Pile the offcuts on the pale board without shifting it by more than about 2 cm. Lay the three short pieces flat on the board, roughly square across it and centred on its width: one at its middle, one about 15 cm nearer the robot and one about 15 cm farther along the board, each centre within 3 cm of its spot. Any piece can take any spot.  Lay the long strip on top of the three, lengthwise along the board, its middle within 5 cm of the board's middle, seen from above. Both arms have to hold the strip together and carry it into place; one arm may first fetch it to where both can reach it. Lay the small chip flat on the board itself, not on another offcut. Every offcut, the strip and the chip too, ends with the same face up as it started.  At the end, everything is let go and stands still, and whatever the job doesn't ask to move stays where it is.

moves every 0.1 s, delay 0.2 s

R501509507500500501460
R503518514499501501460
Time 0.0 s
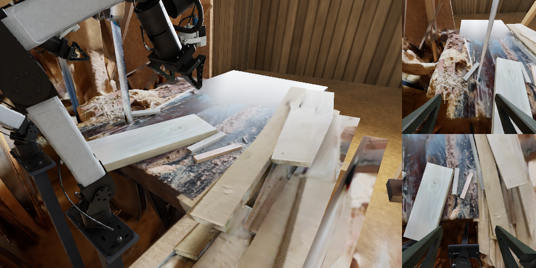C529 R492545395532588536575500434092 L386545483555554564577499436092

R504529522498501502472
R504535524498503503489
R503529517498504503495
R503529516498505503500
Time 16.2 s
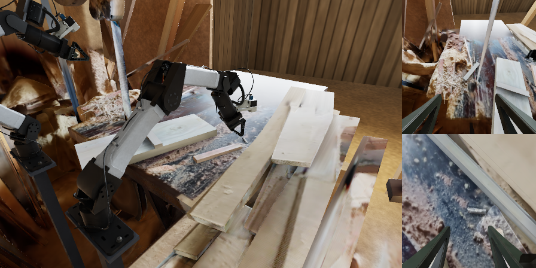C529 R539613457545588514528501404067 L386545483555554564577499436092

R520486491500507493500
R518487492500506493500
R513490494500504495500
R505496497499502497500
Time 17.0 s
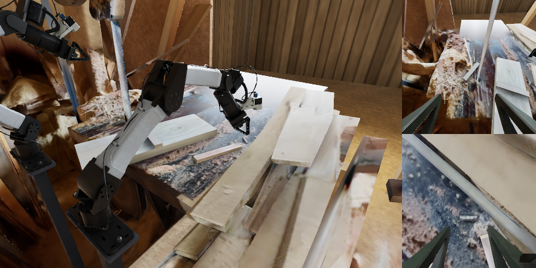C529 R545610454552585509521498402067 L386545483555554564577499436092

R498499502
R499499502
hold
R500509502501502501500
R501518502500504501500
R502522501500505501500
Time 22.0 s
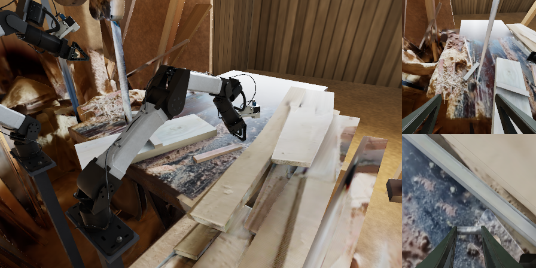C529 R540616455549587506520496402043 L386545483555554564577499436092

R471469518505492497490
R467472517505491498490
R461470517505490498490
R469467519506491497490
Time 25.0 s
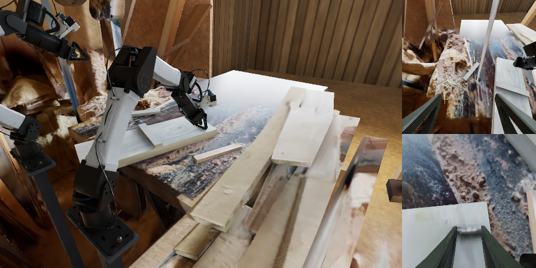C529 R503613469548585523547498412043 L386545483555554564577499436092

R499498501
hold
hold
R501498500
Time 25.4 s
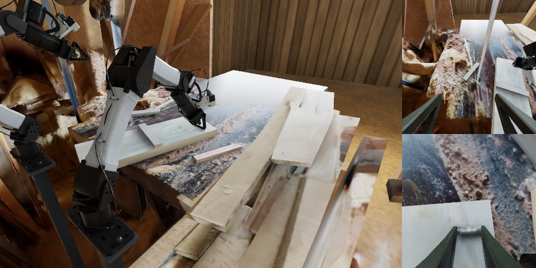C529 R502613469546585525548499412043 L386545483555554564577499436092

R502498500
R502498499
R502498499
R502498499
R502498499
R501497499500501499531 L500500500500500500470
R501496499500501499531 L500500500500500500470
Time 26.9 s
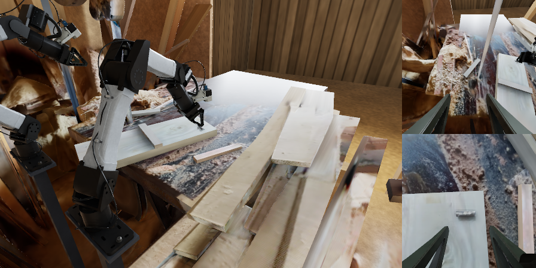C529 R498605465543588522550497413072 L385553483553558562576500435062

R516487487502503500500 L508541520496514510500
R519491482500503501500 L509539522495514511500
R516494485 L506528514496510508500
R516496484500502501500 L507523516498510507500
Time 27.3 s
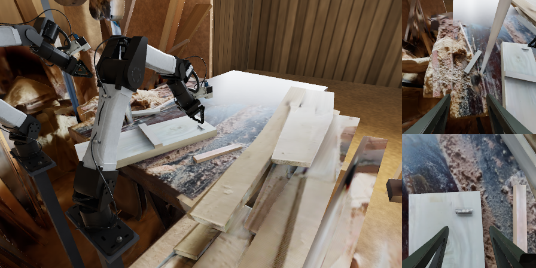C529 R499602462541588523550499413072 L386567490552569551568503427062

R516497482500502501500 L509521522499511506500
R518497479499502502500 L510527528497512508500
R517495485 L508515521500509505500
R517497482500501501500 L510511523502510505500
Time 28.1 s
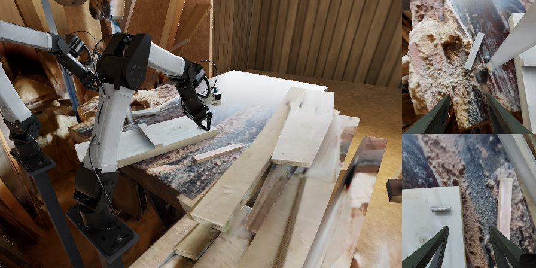C529 R505605449533593518549499413072 L391586504547582533554502416062

R514499481500501502500 L514516525501510508500
R517500477499501502500 L517524529499511510500
R517498483 L511521519498509509500
R515499482499501501500 L513521515499510510500
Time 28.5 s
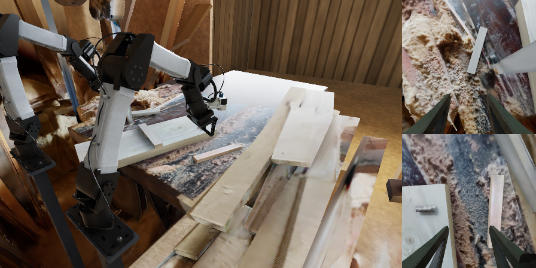C529 R508607443530594516549500413072 L395593511543586526546504412062

R514500482499501502500 L516519514500511510500
R515500480 L519521514500511510500
R515499483500501501500 L514520510500509509500
R513498487 L512515505501508508500
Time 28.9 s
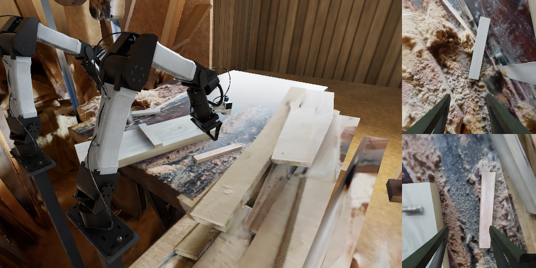C529 R511608437526596514548499412072 L400601516537591520537505407062

R511497490500501500500 L511510502501507507500
R511496490 L511509500501507506500
R511496491 L510508500501506505500
R511496491 L508508499501505505500
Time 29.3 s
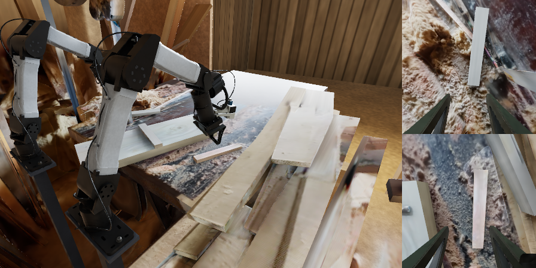C529 R513609434524596513549500413072 L404605516532593517530507405062

R510497492500502499500 L508507500501505504500
R510496492 L507507500501505504500
R511496492 L508507500500505504500
R510496493 L507506500500504504500
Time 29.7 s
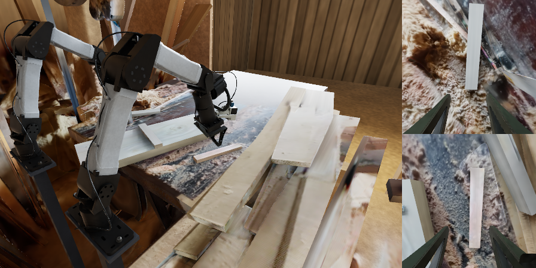C529 R513609432523597513549500413072 L406607515529594516526508404062

R510496494 L505504501501503503500
R509495496 L503502502
R509495497 L502502502
R509495497 L502501502
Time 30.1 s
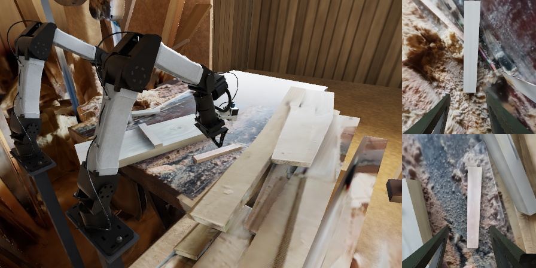C529 R514610431522597512549500413072 L407608515527595516524509403062

R509495497 L503501502
R508495498 L502501501
R506496499
R504497500
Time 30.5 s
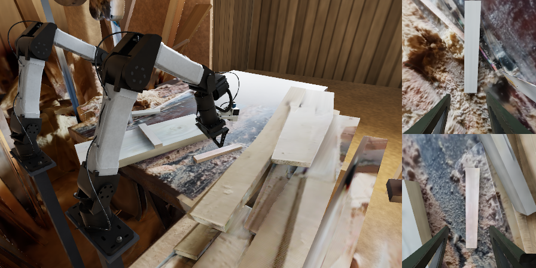C529 R515609430523597512548500412072 L407608515527595516523510403062

R504498501
R503498501
R502499500
R502499500
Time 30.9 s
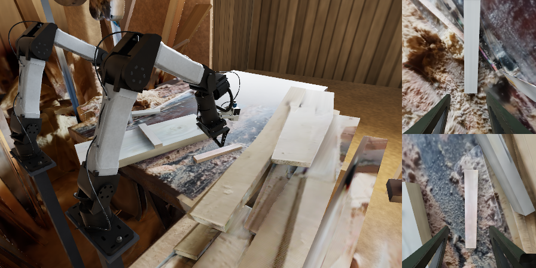C529 R515609430523596513548500412072 L407608515526595516523510403062

R502499500
hold
hold
hold
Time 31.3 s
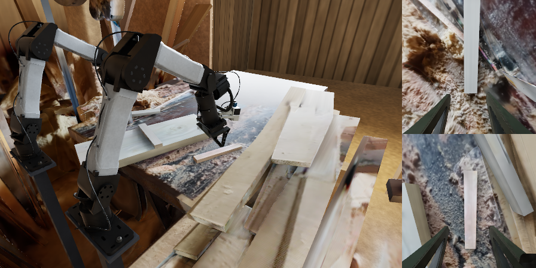C529 R516609430524596512547499412072 L407608515526595516523510403062

hold
R503508501500500501488 L502508501
R505516501500500500488 L502515501
R503518500500500501494 L502515501
R499525498498499503500 L501518498
R495532495496499504500 L500520497
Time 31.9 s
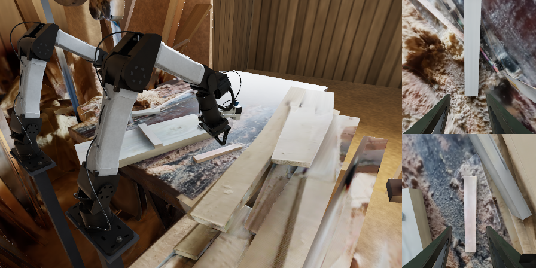C529 R519608432528595516547501412061 L408610516527595516522511403062

R494535495495499505500 L499522494
R492537494494499506500 L497522493497500501500
R492536493494500506500 L497519494
R493534494495500506500 L498518494
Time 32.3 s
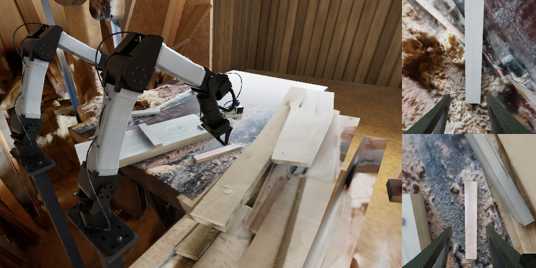C529 R520611432529594517547501412061 L409614517527595517522511403062

R493533494495500505500 L498518494
R493534494495500505500 L498518493
R492532492495500506500 L497516493
R492530492495500506500 L497513493
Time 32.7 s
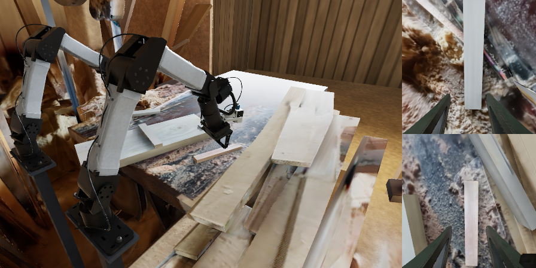C529 R520613433529594517547502412061 L410617517527595517522511403062

R492527492495500505500 L497510494
R491526493495499505500 L497509494
R491526493495499506500 L497509494
R491525493495499505500 L497509494
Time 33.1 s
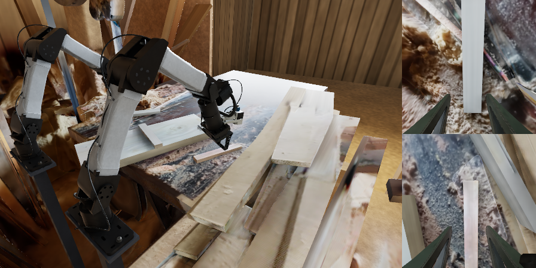C529 R520614433529594517547501412061 L410618517527595517522511403062

R492521494496499505500 L497507494
R495512497498500503500 L499504497
R498503501
hold
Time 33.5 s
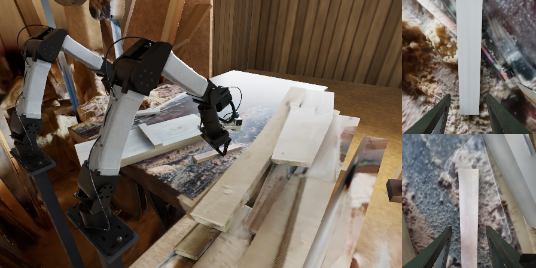C529 R518621431525596512547499412061 L409620515526595515522510403062

hold
hold
R499500501500500501460 L500500499500500500460
R499500501500500500460 L500500499500500500460
R499500501500500500461 L500500499500500500460
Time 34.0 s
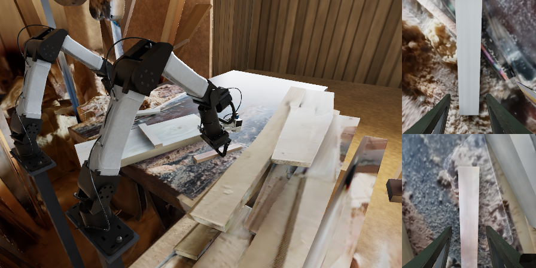C529 R518621431524596513547500412039 L409620516526595516522510403040

R500500500500500500472 L500500500500500500470
R500500500500500500472 L500500499500500500471
R500500501500500500472 L500500500500500500471
R500487500 L500487499
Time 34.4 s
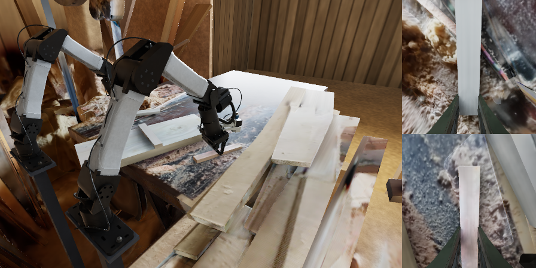C529 R518621431524596513547500412028 L409620516526595515522510403030

R500475500 L500475499
R500469503501498499490 L496461505500499498490
R502466508503497497490 L494448514502498496490
R504467509504497496490 L498447520506498493490
R503464514506493495490 L490443521508499491490
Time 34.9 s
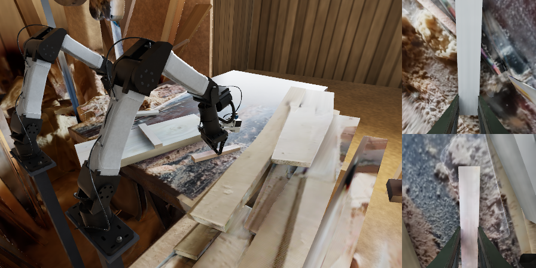C529 R516619429520598508547498412028 L407618512523597508522503402030

R501462519506489495490 L481443514507500491490
R499460521506487495490 L478445511507501492490
R498461523507486494490 L473451508508503493490
R497464522507486495490 L469458502508506494490
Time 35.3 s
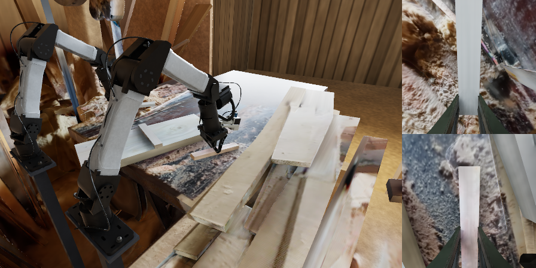C529 R515616430519598509553497415028 L401607515527596511526503403030

R496465522506485495490 L463465496507507495490
R499467519506489495490 L473475494505507497490
R498469519506488495490 L473482491504509498490
R497470519506487496490 L469485489503510499490
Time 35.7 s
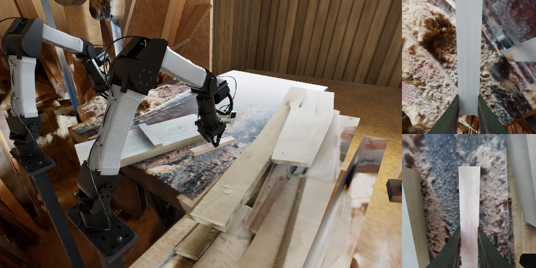C529 R513613434518598512563498423029 L390599515530594514524507403030

R495469521506485496490 L460484486503510500490
R497471519506488496490 L471482493505509500490
R496473519505487496490 L473484490505511500490
R494474520505485496490 L470487485503512500490
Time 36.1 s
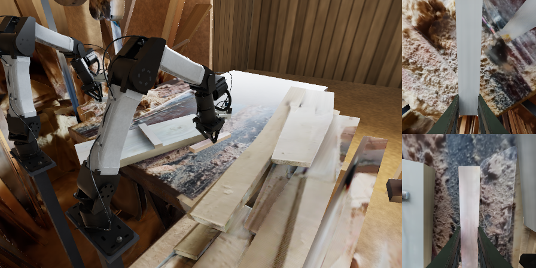C529 R511611437516598515571499430029 L379599512529595511518506402030

R493474523505483496490 L461489481502513501490
R494477519505487497490 L473488489504511500490
R493478520505485497490 L479489484504514500490
R491480521504482498490 L479491474503517501490
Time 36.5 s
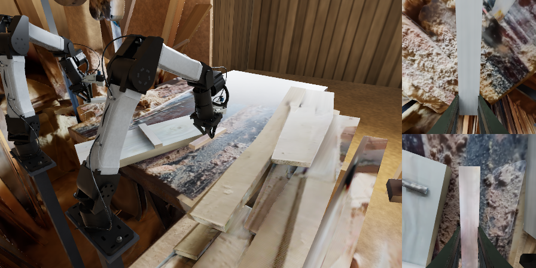C529 R508608441514597518580500440029 L368599507528596507510505401030

R491481522504482497490 L480491474503516501490
R488484525504479498490 L489491471504519501490
R485488525502477499490 L498492465503521501490
R489490521502481499490 L500492472502517501490
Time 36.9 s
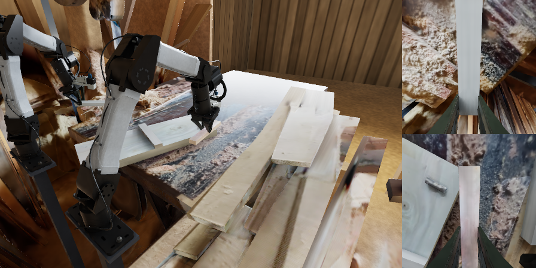C529 R505605446512597522588500453028 L364599499527596503495504400030

R488490522503480498490 L508493475503516501490
R487490522503479499490 L517495473502518501490
R488490520503482499490 L517495474502515501490
R487491522504481499490 L519494475502515500490
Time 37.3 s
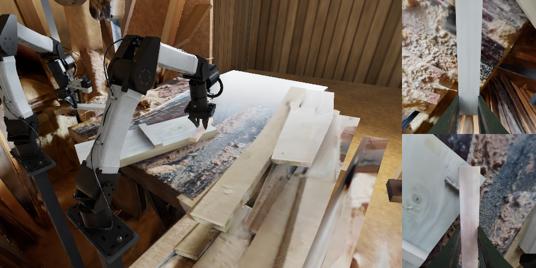C529 R501605450507597523596500471028 L366600489526596497479503402030

R486491522503480499490 L522495473502515501490
R487491520503481499490 L521496475501514501490
R486491521504480499490 L523496475501514500490
R485492521504479499490 L524496474501513500490
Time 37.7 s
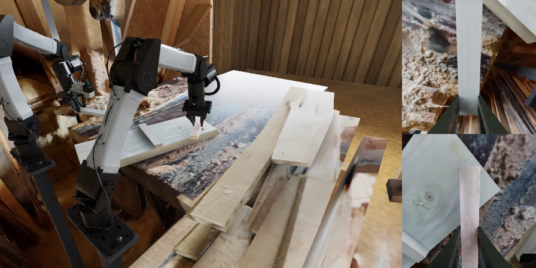C529 R497605455503597524599500488029 L374600480525596492463502407030

R486492520504481499490 L523496475501512500490
R484493520503480499490 L523496475501512500490
R484493520503479500490 L525497473501512500490
R485493520504480500490 L524497475501511500490
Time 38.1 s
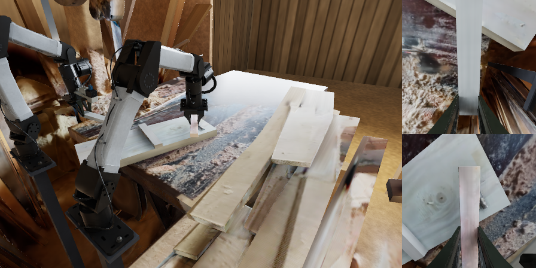C529 R493605459498597524600501506029 L383601471523596487448501415030

R485494520504480499490 L525497476501510499490
R484494520504480499490 L526497476502511499490
R484494520504480499490 L526497475501511499490
R484496519504481500490 L527498474501511499490
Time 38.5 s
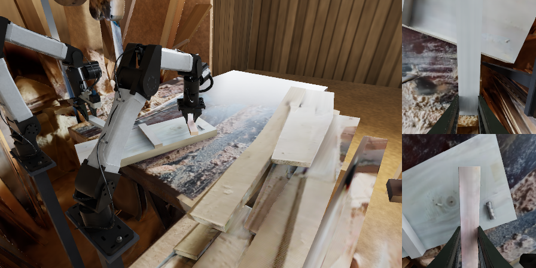C529 R489605463493597523597501524029 L392603462519596482435499424030

R485497518504481500490 L528500474501511498490
R485498517504481500490 L528502472500511499490
R488497514504485500490 L518501481499507500490
R489498512504488500490 L515505484499505500490
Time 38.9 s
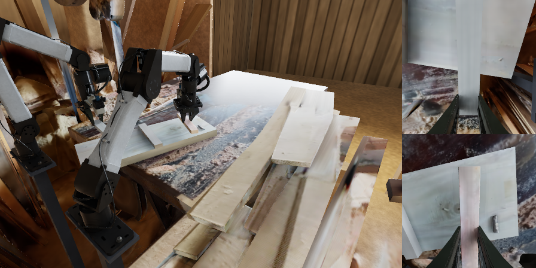C529 R485607467489597522591501540029 L402604452517596480423501436030

R491499511503490500490 L515507487499505499490
R492500511503491500490 L515509485499506499490
R492500511503491501490 L511508486498505500490
R493498509503493501490 L508504490
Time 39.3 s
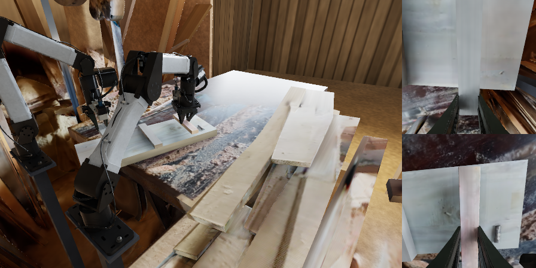C529 R483609469487597521587501549029 L407607447515596478418500442030

R494498509503495501490 L505504495
R495499508503497500490 L503506497
R496500508504497500490 L502507497
R496502507503497501490 L502507497
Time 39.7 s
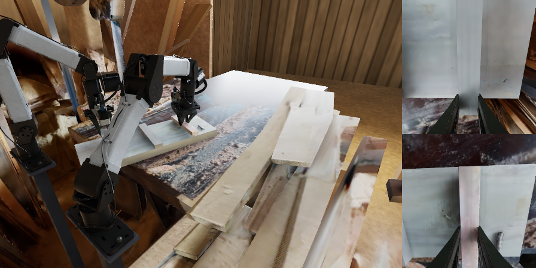C529 R482611470486597520585501552029 L409609445514596478417500445030

R495505503502498501490 L502506498
R494507502 L502506498
R494506501 L502504498
R494502501 L502501498
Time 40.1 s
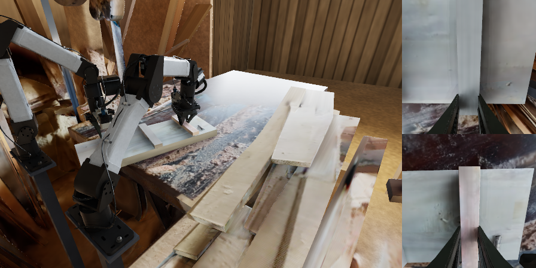C529 R483612471487596523585499553029 L409613445514596478417499444030

R495501500 L502501498
R495501499 L501501498
R495501500 L501501497
R495501499 L501501497
R495501499 L501501497
R496501499 L501501497
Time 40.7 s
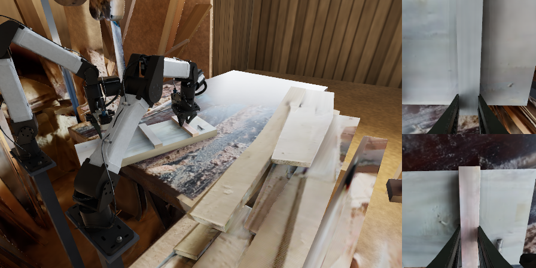C529 R483613472486596524585499553029 L409613445514596478417499444030

R496501500 L501501498
R496501500 L501501498
R496500500 L501501498
R496501500 L500501498
R496501500 L500501498
R496501500 L500501498
R497500500 L500501498
R497500500 L500501498
R498500501 L500501498
L500501498
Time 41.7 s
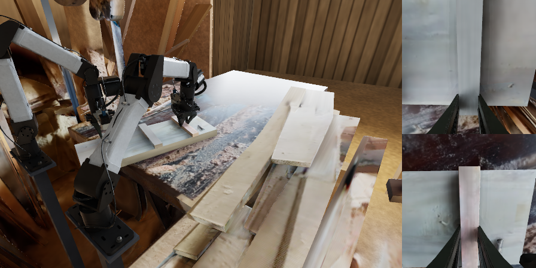C529 R482613472486596524584499554029 L409613445515596478417500444030

L500501498
L500501498
R500499500500500501540 L500499498499501500531
R501498500500500501540 L500498498499501500531
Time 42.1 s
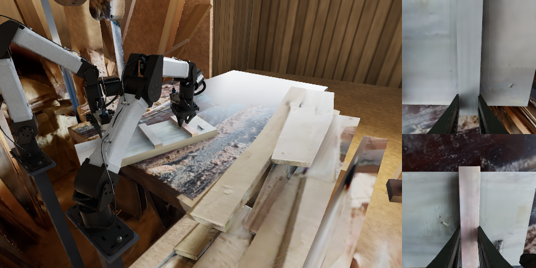C529 R482613472486596524584499554029 L409613445515596478417500444030

R503486499500500500540 L499486500499501500524
R509475498501501499517 L498473504
R518462499504505496510 L501464507
R523453501507508494500 L507457513505499494500
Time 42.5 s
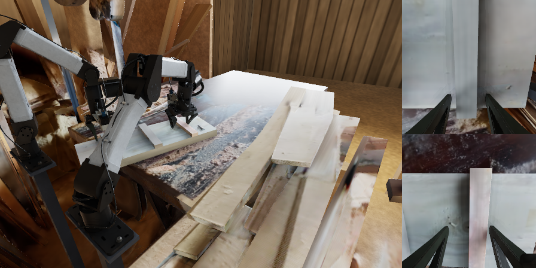C529 R478612469481597518583506556079 L407613443510596474417494444060

R529455497508515492500 L508463514506497493500
R535454496511522490500 L506470514506495494500
R541457490512527488500 L504476513506493496500
R543464485510530488500 L503477513506491496500
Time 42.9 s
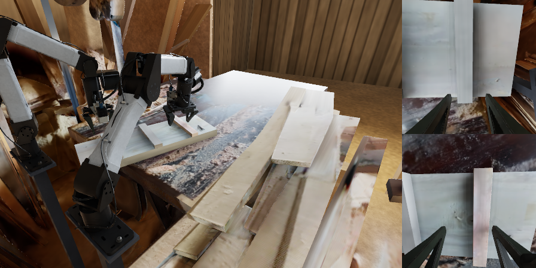C529 R479607469484596522586503551082 L408605444513596475417497444060

R542472482508531489500 L503477514506490496500
R540476481508532489500 L503477515507490496500
R540477480508532489500 L502478516507489496500
R541475479509532489500 L502478517507489496500
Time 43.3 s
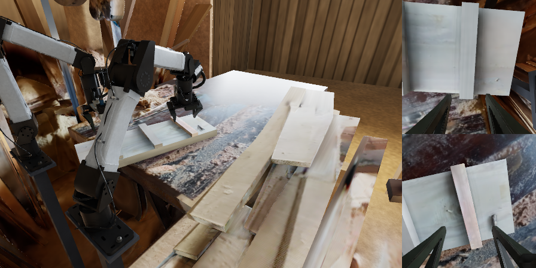C529 R485604466498595532595493529082 L409603444516596477421499439060

R542474479510532488500 L501479517508488497500
R542475478510533488500 L501479517508488497500
R541476477510533488500 L501479517508488497500
R541476477511533488500 L502479518508488497500
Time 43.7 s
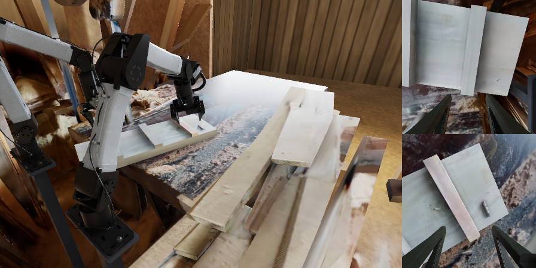C529 R491604461513592538599485504082 L409601445519596480427500432060

R542476476511533488500 L502479518509488497500
R542476475511533488500 L502479519509488496500
R541476474512533488500 L503478519509488496500
R541476473512534488500 L502478519509487496500
